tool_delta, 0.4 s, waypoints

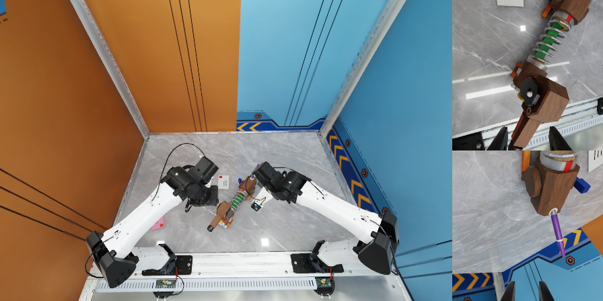R 169 707 389, 3 81 59, -78 -35 51, 23. L -65 681 297, 29 95 14, 96 -28 -9, 39. Camera 892, -1 78 63, 100 2 0

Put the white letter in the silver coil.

R500501499500500500501 L610477536518490501538
